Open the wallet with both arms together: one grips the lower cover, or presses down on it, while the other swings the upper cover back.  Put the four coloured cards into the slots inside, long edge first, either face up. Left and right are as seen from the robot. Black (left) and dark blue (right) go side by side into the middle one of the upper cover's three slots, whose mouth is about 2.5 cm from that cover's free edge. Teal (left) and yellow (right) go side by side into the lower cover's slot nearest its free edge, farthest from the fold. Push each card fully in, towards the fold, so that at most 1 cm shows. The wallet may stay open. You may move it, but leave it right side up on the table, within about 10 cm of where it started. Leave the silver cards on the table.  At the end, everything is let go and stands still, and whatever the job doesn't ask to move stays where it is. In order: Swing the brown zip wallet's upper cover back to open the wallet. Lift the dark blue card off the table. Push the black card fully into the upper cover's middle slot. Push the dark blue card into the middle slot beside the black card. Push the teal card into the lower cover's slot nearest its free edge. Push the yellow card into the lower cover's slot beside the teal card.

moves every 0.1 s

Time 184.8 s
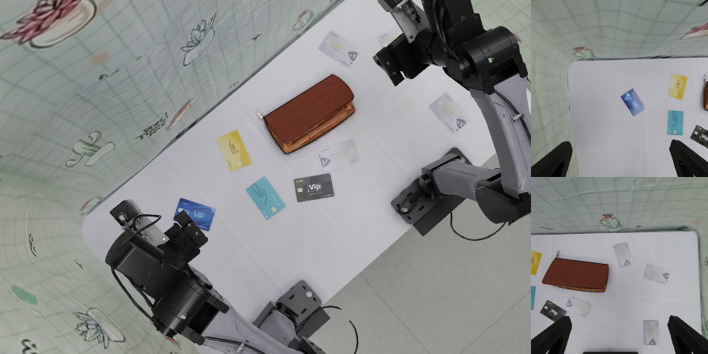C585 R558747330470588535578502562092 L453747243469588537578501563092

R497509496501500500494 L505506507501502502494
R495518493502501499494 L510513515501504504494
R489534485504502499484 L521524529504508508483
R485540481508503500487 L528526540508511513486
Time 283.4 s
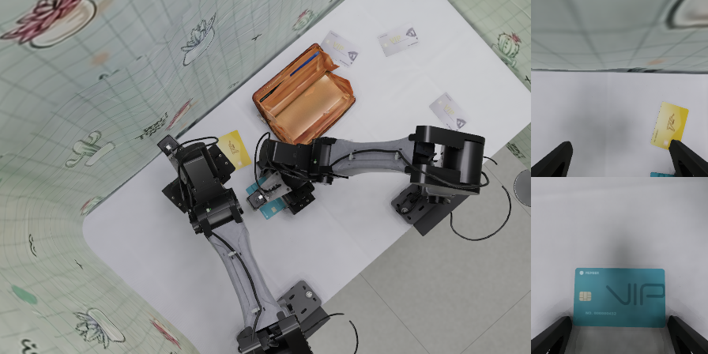C585 R503820265460587471443501582092 L461792277466586537575501567091

R502506499
R502506499
R503506499
R504506500
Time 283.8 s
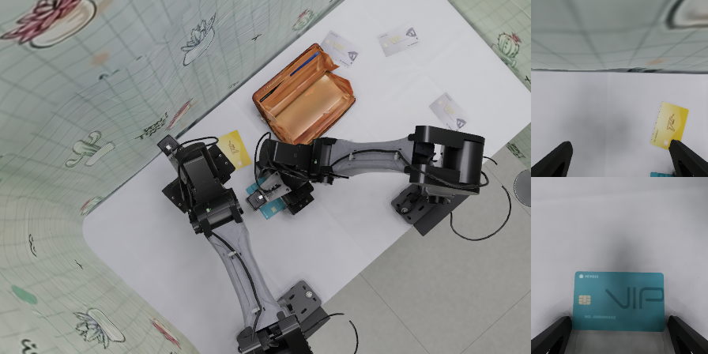C585 R503820265458586470442500582092 L461792277466586537575501567091

R505506501
R505506501501501497500
R506506502502501496500
R506506502502501496500
R506506503502501496500
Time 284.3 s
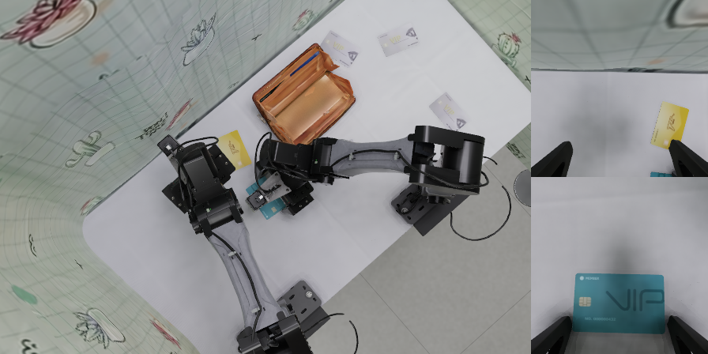C585 R502820265458585470442500581092 L461792276466586537575501567091

R506504502501501496488
R506502502501501496488
R504502502502501497493
R503501503502501497494
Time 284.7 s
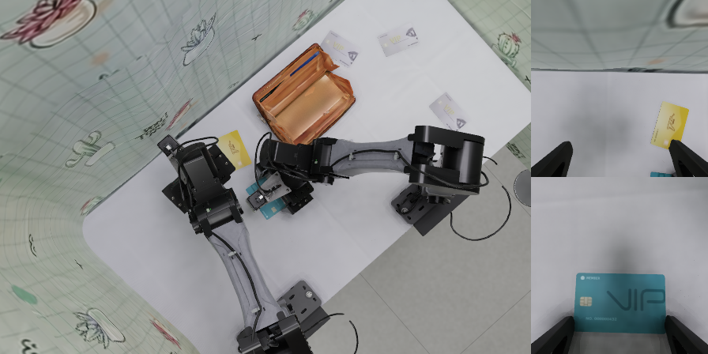C585 R502820265458585469442501582086 L461792276466586537575501567091

R504501503502501497494
R503501503502501497494
R504501503502501497504
R503501503502501497500
R503501504502501498500
R503501503502501498500
R503501503
R503501503
R503501503
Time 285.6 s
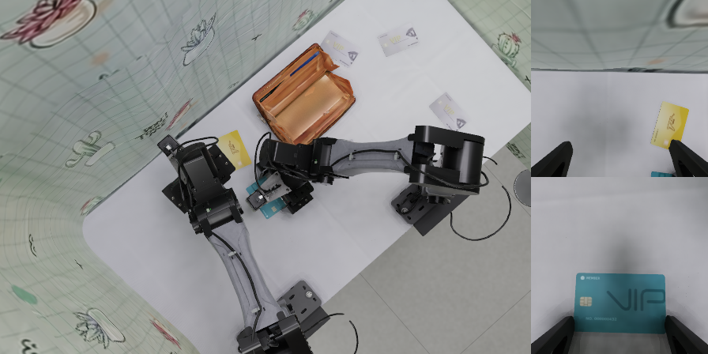C585 R503820265458586470442501582086 L461792276466586537575501567091

R503501502
R503501501
R502501501
R502501501
R502501501
R502501501
R502501501
R502501501
R502501501
R502501501
R502491501
R502480501
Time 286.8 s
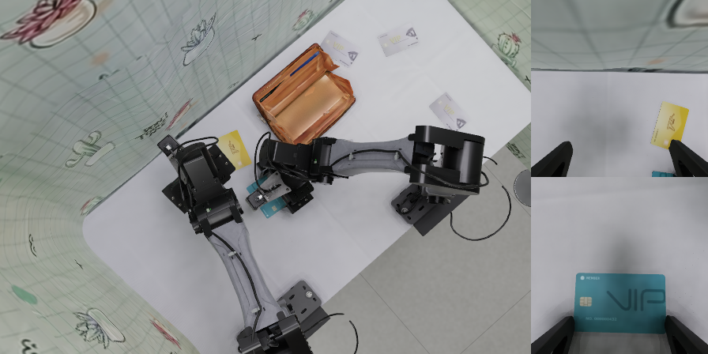C585 R503820266460587472443501582086 L461792276466586537575501567091

R507469502500504499500
R508459501499507500500
R516449502499521502500
R521441504499533505500
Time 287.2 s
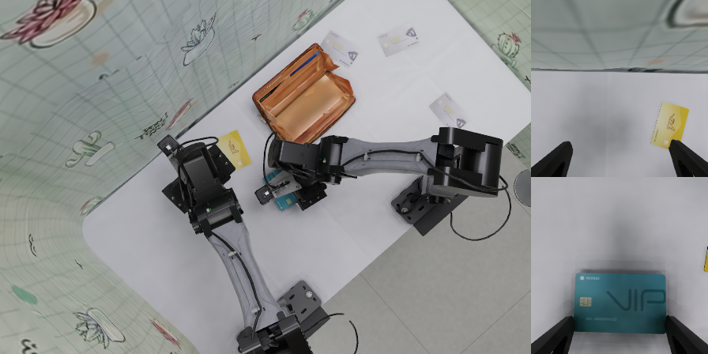C585 R512816269469593481451501587086 L461792276466586537575501567091

R530444507499544508500
R540457508497551509500
R545477512496556510500
R544489514496558513500
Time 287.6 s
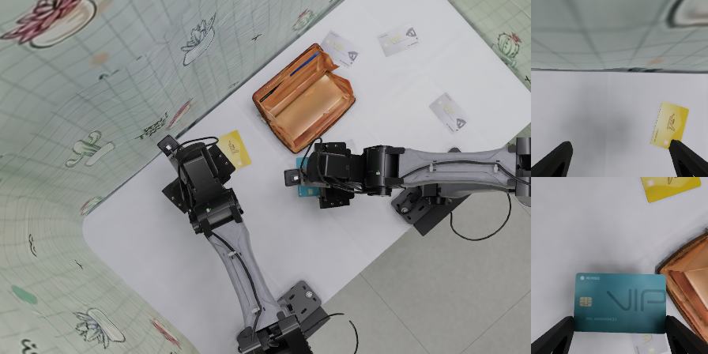C585 R529804274463593508500491600086 L461792276466586537575501567091

R537500515495556520500
R531507516494553526500
R521509514494546528500
R511506511494540529500
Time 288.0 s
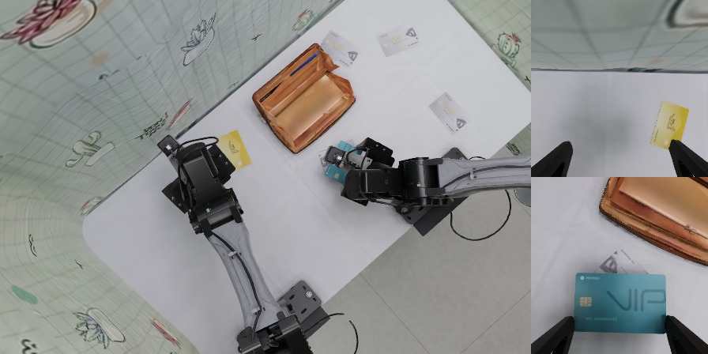C585 R547811281463587531547489587086 L461792276466586537575501567091

R498499506494530527500
R491496502493523525500
R484491498493514521500
R480489494493508518500
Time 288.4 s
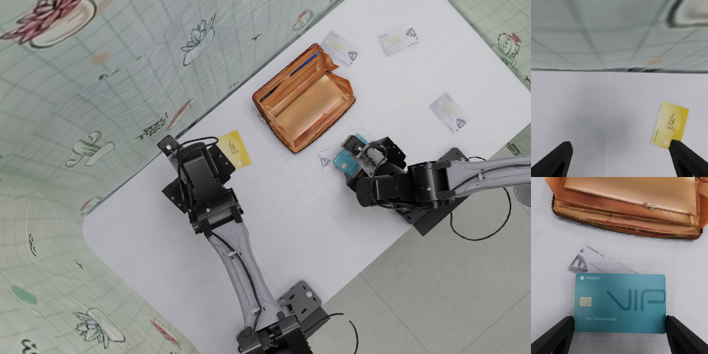C585 R551813285462583542566492574086 L461792276466586537575501567091

R478488492493503516500
R478489490493501515500
R478489489492499514500
R478489489492499514500
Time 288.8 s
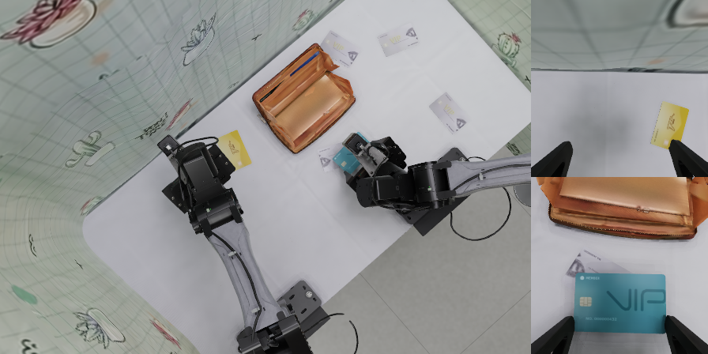C585 R551812285461582543569495572086 L461792276466586537575501567091

R478490489493498513500
R480492490494498511500
R484494492495498508500
R488496494496499506500
